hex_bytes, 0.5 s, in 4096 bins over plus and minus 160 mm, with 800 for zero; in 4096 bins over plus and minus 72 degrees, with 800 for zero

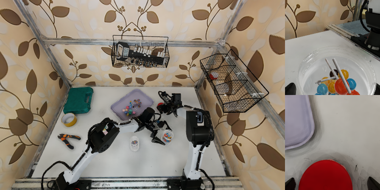R 179 820 583, -36 70 62, 86 0 51, 92. L 171 773 311, 82 16 -55, -55 -1 -83, 96. Camera 850, 2 77 64, 100 -2 0

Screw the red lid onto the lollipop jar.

8038038018008008000C98078037FA800800800022
